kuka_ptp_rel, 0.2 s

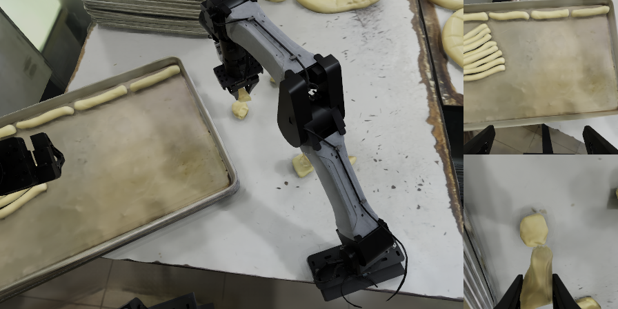R joints 15 142 139 -91 3 8, 450 -122 105, -4 -5 -100, 11 -99 5, 30. L joints 13 76 97 -84 6 11, 269 278 321, 46 0 -89, 2 -100 1, 95. Camera 0 4 719, 43 -7 -90, -30 -95 -6

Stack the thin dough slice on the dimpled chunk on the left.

R: PTP_REL {A1 -0.03, A2 0.09, A3 -1.65, A4 1.74, A5 0.01, A6 -0.03}
R: GRIP(28.9)
L: GRIP(94.6)
